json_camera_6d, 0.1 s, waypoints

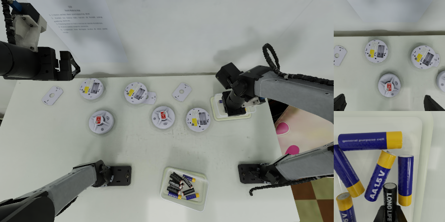R 267 -4 640, 15 33 93, 10 93 -34, 13. L -281 -109 380, -2 -16 99, 100 0 2, 93. Camera 624, 0 -33 -94
{"right": {"position": [0.267, -0.004, 0.640], "rotation": [0.983, -0.148, -0.105, 0.104, 0.933, -0.343], "gripper": 0.013}, "left": {"position": [-0.281, -0.109, 0.380], "rotation": [0.008, -0.988, -0.157, 1.000, 0.005, 0.021], "gripper": 0.093}}

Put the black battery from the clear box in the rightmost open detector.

{"right": {"position": [0.266, -0.006, 0.636], "rotation": [0.983, -0.150, -0.106, 0.106, 0.934, -0.340], "gripper": 0.007}, "left": {"position": [-0.266, -0.110, 0.404], "rotation": [0.067, -0.990, -0.123, 0.998, 0.066, 0.008], "gripper": 0.093}}
